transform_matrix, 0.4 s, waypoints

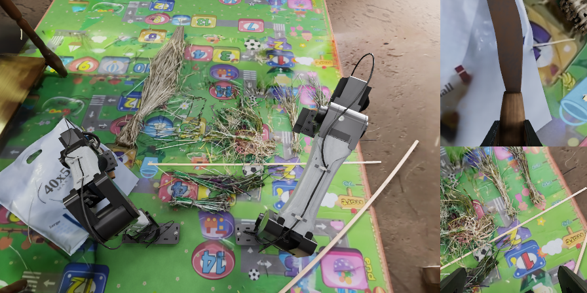R 240 -323 339, 46 -23 -86, -45 -89 -1, 92. L 217 376 95, 22 12 -97, 52 -86 1, 23. Camera -117 -45 915, 47 0 -88, 1 -100 0
right matrix: 0.764 -0.452 0.460 0.240 -0.391 -0.892 -0.227 -0.323 0.513 -0.007 -0.858 0.339; gripper: 0.092
left matrix: 0.828 0.516 0.220 0.217 0.502 -0.857 0.118 0.376 0.249 0.013 -0.968 0.095; gripper: 0.023

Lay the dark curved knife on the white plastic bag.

right matrix: 0.764 -0.452 0.461 0.240 -0.391 -0.892 -0.227 -0.323 0.513 -0.007 -0.858 0.339
left matrix: 0.740 0.624 0.252 0.220 0.591 -0.782 0.198 0.458 0.320 0.003 -0.947 0.110; gripper: 0.000
